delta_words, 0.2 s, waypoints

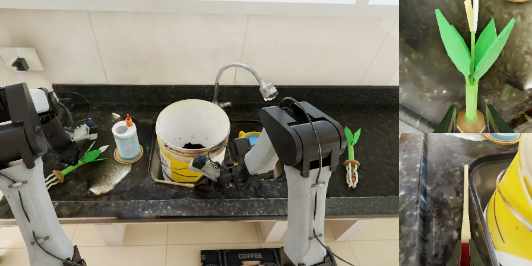R 20 687 437, -78 61 13, 17 1 99, 10. L -391 642 497, 4 100 5, 71 0 -70, 37. Camera 702, 3 71 70, 100 -4 0

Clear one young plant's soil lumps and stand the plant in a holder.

R right 0 tipaway 0 close 10 L right 3 down 14 away 1 tipaway 0 open 1
